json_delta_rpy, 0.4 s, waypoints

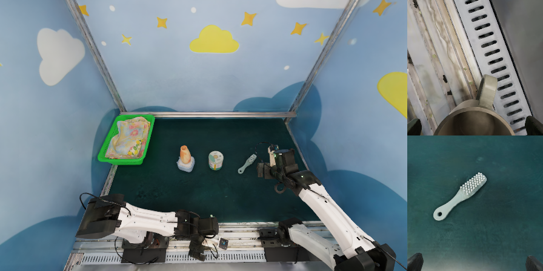R 269 -262 167, 63 1 -77, 2 -100 0, 93. L -20 33 41, -15 -40 -90, -94 34 1, 94. Camera -117 63 877, 64 -2 -77, -1 -100 1

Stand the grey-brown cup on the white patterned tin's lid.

{"right": {"position": {"x": 0.5, "y": -0.9, "z": -0.2}, "rotation": {"roll": -0.3, "pitch": 0.1, "yaw": 0.3}, "grip": 1.00}, "left": {"position": {"x": 2.9, "y": 7.5, "z": -8.2}, "rotation": {"roll": 1.4, "pitch": -0.8, "yaw": 1.3}, "grip": 1.00}}
